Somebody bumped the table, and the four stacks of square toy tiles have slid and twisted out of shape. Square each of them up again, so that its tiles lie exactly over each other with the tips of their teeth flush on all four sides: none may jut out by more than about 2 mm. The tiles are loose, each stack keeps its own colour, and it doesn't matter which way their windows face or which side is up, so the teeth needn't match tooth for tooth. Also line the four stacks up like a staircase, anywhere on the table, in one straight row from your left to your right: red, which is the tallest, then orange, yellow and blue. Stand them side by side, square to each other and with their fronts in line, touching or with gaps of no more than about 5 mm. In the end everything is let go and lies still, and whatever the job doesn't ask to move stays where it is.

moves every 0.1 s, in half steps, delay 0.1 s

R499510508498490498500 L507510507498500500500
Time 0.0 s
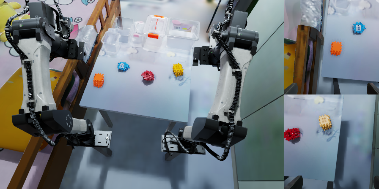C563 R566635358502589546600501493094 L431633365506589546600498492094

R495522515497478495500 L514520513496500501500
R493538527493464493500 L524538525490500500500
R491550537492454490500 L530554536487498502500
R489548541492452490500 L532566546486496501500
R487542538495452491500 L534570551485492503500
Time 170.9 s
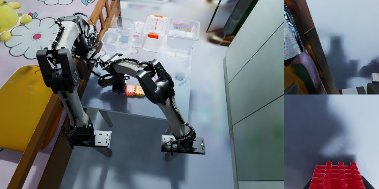C563 R472707363500600499505501600051 L431678388500600499591500459094

R500502500500498500520
R500502500500498500511
hold
hold
hold
R500496500500500500524
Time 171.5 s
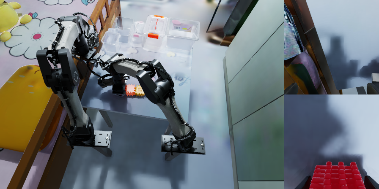C563 R472707363500600499505501600076 L431678388500600499591500459094

R500492500500500500524
R500482500500500500513
R500472500
R500456500
R500442500
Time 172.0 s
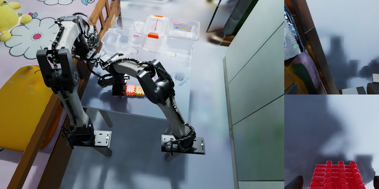C563 R472706363500600499505501600094 L431678388500600499591500459094

R500428500
R503422496
R515410495498504498500
R526402492497506495500
R550416491495522495500
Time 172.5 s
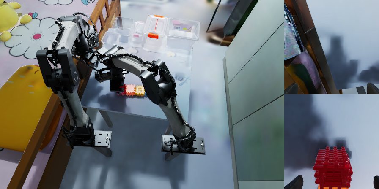C563 R471690364497600502505498600094 L431678388500600499591500459094

R570434494495538495500
R589462493493550495500
R593484492491554494500
R591496492491556494500
R584498495493556495500
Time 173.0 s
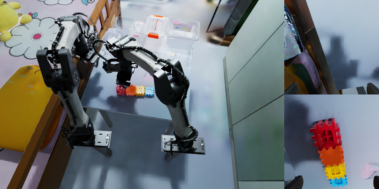C563 R488682365499600500533500595094 L431678388500600499591500459094

R580494498496558497500
R577492499498558500500
R577492503500558500500
R574492507502556500500
R572494509502556500500
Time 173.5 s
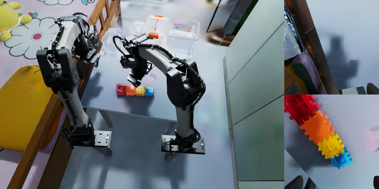C563 R505680364500600499562501578094 L431678388500600499591500459094

R566496508502552500500
R547498508502542500500
R537500507502536500500
R532500506500530500500
R533500506500528500500
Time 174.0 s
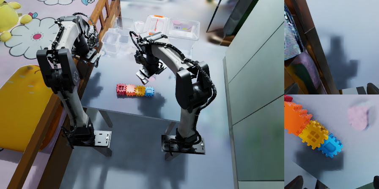C563 R514679365499600500578501563094 L431678388500600499591500459094

R530500505500526500500
R522502502500520500500
R516502501500514500500
R516502503500510500500
R518502503500510500500
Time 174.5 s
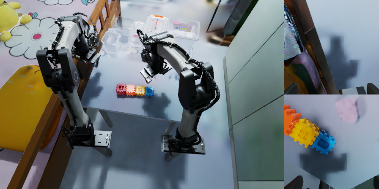C563 R519678366499600500583501555094 L431678388500600499591500459094

R520502503500508500500
R518502503500506500500
R512502502
R506502501
hold
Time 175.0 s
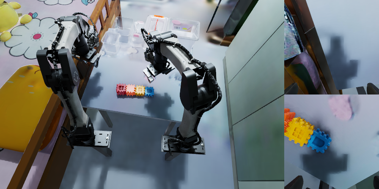C563 R521678366499600500585501553094 L431678388500600499591500459094

hold
hold
hold
hold
hold
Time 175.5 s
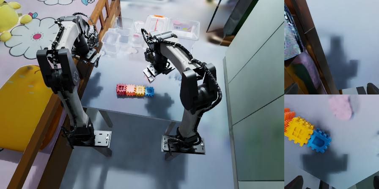C563 R521678366499600500585501553094 L431678388500600499591500459094

hold
hold
hold
hold
hold
